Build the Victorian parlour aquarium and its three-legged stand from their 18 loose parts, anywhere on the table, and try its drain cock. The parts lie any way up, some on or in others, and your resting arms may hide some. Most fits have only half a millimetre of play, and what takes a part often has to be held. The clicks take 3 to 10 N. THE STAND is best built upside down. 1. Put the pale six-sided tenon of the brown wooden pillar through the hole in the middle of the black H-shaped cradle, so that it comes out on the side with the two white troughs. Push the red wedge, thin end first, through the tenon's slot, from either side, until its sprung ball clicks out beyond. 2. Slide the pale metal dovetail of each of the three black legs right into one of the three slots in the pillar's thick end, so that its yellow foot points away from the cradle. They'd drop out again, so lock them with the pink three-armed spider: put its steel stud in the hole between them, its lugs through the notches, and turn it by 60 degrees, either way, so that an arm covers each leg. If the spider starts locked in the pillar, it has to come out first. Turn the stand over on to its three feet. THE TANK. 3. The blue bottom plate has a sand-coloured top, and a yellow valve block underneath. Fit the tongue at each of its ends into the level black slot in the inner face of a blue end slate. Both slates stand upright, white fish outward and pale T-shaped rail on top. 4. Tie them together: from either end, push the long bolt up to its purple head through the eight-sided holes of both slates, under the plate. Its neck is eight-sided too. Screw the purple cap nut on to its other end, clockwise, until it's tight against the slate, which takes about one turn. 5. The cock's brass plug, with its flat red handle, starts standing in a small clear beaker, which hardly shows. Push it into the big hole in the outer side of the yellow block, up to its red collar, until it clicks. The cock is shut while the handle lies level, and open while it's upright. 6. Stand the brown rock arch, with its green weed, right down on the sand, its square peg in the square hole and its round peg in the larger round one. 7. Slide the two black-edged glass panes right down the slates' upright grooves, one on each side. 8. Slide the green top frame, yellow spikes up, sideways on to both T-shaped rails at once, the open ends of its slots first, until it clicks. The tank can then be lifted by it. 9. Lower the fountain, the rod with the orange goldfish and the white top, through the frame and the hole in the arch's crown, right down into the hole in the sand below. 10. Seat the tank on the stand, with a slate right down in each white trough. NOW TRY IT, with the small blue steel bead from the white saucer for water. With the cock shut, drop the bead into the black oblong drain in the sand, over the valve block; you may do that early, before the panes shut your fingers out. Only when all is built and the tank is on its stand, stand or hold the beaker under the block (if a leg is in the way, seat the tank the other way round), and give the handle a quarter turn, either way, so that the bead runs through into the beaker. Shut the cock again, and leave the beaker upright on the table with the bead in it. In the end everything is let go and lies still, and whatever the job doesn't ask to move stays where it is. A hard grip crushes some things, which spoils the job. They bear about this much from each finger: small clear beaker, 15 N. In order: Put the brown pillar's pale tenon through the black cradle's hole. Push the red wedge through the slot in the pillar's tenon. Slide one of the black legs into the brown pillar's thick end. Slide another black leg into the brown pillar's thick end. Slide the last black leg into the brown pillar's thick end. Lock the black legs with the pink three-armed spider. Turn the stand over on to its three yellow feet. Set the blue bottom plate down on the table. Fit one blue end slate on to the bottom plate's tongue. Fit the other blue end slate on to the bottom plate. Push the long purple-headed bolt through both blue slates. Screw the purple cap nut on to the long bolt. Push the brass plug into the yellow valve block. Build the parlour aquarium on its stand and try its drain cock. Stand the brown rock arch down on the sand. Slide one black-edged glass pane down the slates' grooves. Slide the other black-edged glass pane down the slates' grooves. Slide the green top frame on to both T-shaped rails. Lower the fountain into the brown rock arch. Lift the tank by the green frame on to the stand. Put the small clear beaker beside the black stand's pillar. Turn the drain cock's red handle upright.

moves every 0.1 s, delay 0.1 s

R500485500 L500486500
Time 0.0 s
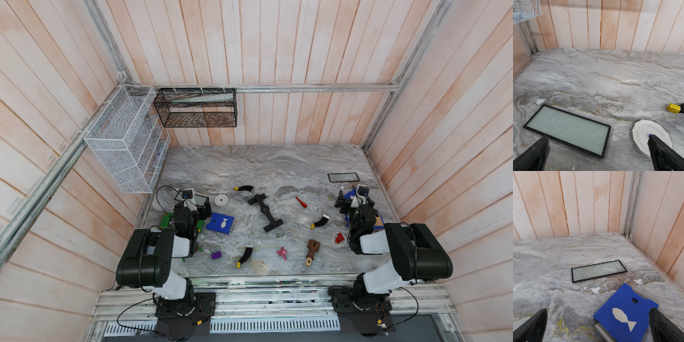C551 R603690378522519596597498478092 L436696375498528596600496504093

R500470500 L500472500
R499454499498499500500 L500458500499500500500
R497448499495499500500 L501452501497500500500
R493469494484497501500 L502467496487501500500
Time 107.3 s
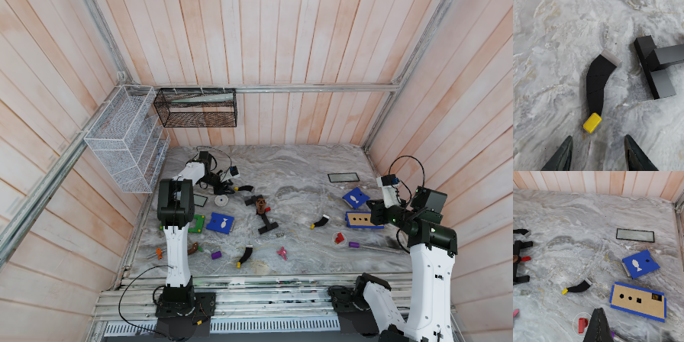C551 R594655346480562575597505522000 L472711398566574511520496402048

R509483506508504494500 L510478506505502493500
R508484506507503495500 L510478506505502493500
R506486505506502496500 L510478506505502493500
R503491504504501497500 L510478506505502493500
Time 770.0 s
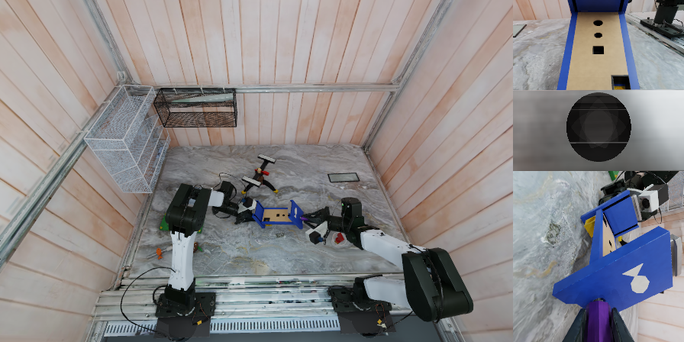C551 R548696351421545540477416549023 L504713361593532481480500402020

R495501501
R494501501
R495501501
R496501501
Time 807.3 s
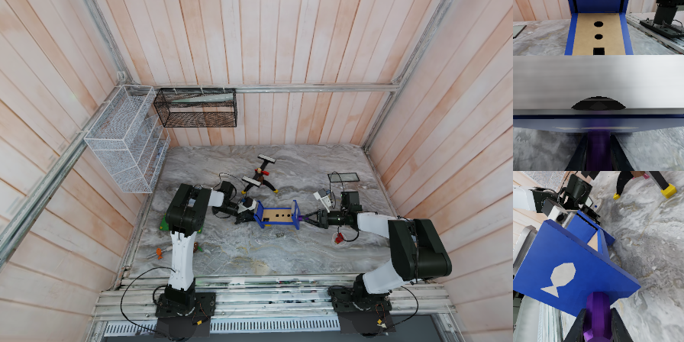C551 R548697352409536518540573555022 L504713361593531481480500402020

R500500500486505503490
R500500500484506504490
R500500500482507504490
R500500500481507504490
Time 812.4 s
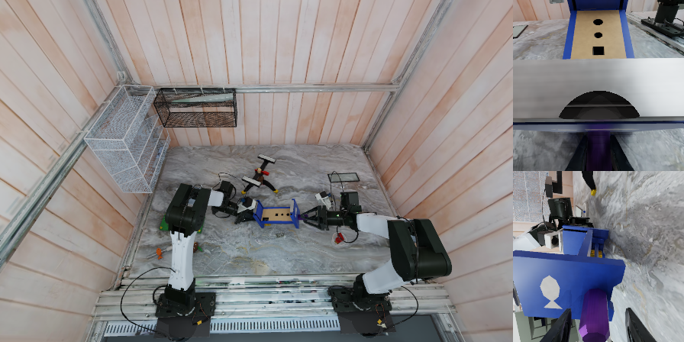C551 R547697352409537518538592505049 L504713361593532482481501402020

R501495506506499499500
R501495506506499500500
R501495506507499500500
R501495506507499500500
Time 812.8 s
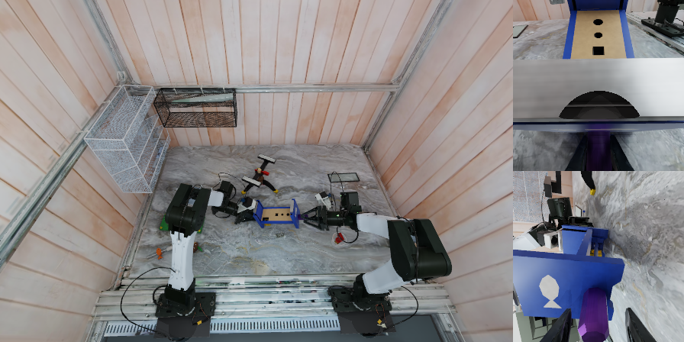C551 R548698352409537517538592504049 L504713361593532482481501402020

R501495506507498499500
R501495506508498499500
R501495507508498499500
R501494507508498500500
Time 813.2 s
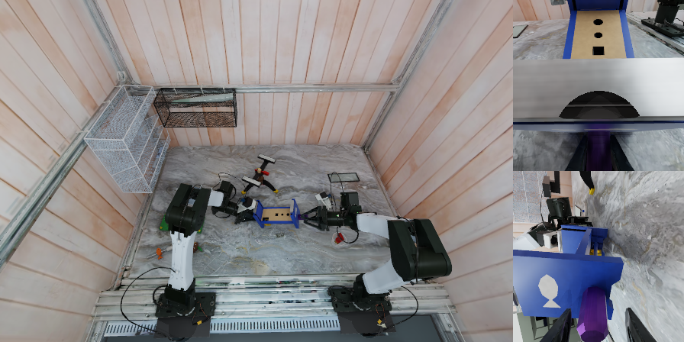C551 R548698351409537517538593503049 L504713361593532482481501402020

R501494507508498500500
R505492507508498500500
R508491506508498499500
R513487505509498499500
R515484502509498499500
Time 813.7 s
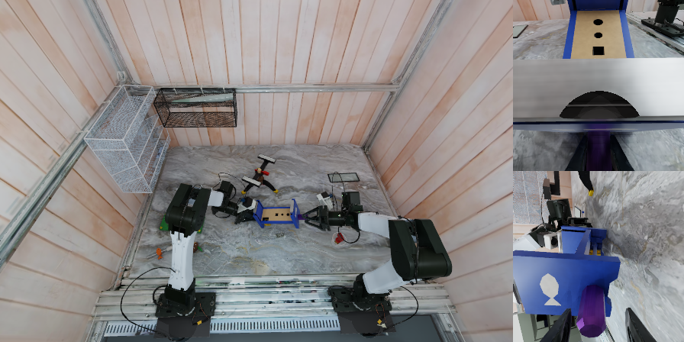C551 R550697352409537518538592502049 L504713361593532482481501402020

R518479500509497500500
R519476498509496500500
R520475496505498499500
R521476491500499497500
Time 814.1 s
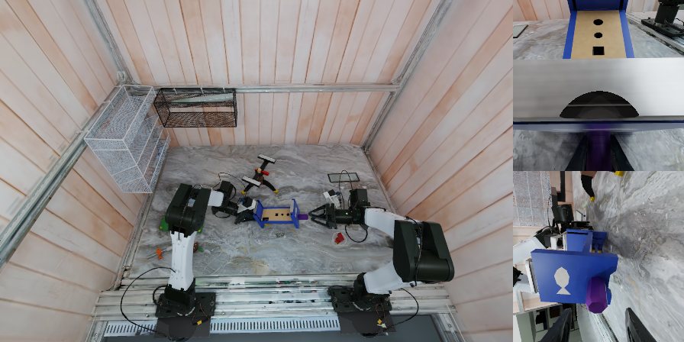C551 R557693353410538520539592502049 L504713361593532482481501402020

R518480488494501495500
R517483488489503494500
R515489487486505492500
R516494488484507490500
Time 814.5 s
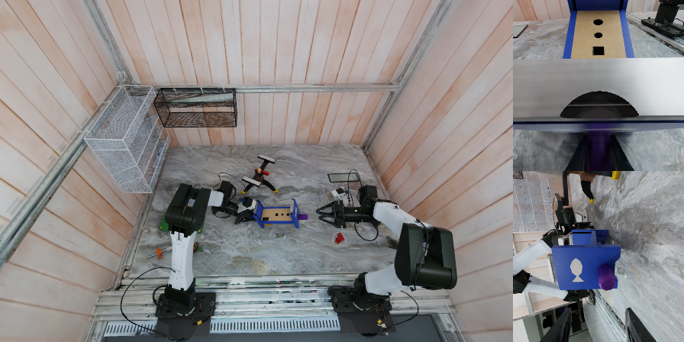C551 R562687350411542520540591489049 L504713361593532482481501402020

R516495489483508489500 L500500500500499501490
R517495490482508489500 L500499500500497503490
R518495491481509489500 L501499500500495504490
R519496491481509489500 L501499501500494505490
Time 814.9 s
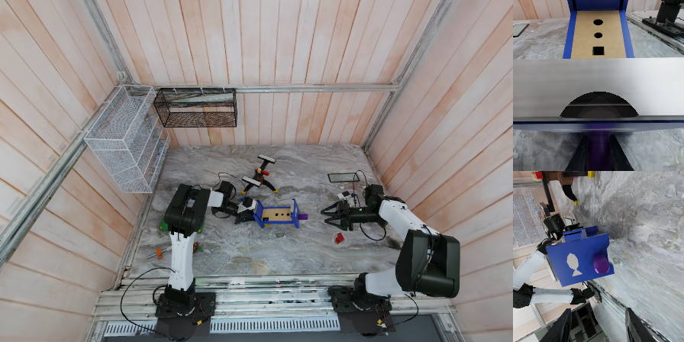C551 R566685347416552519544584468049 L503713361593534484483501401020

R519497490481509489500 L502499501500494505490
R519497489481509488500 L502499501500494505490
R519498488481509488500 L503499501500494505490
R519499488481509488500 L503499501500493505490
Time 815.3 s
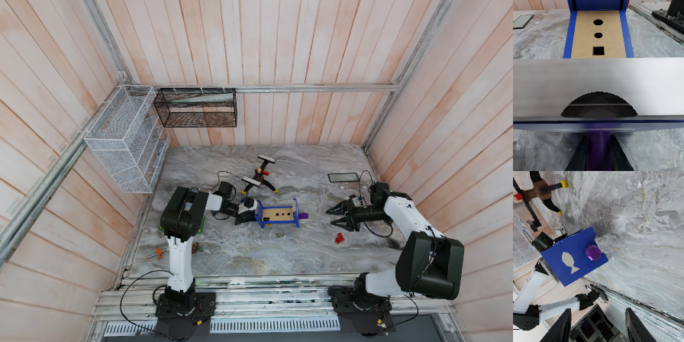C551 R571685345423561516546571447049 L503712361591540490489500401020

R520500488480509488500 L503499502500493504490
R520501488480509489500 L503499502500493504490
R520503488480509489500 L503499502500494504490
R520505487479509489500 L503499502500493505490
